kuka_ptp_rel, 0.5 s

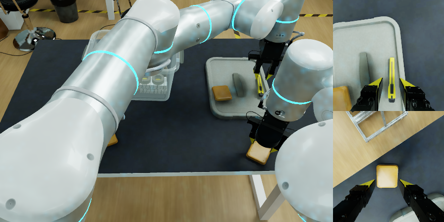R joints -124 75 -41 124 -82 57 -24, 539 -285 48, 0 0 -100, 55 83 0, 54. L joints 108 -17 -4 31 79 9 -129, 843 -352 61, 0 0 -100, -14 -99 0, 37. Camera 53 44 795, 65 -2 -76, -2 -100 1

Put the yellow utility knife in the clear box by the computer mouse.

R: GRIP(53.9)
L: PTP_REL {A1 2.26, A2 -0.84, A3 0.03, A4 -0.73, A5 -1.58, A6 1.76, A7 0.28}
L: GRIP(35.7)
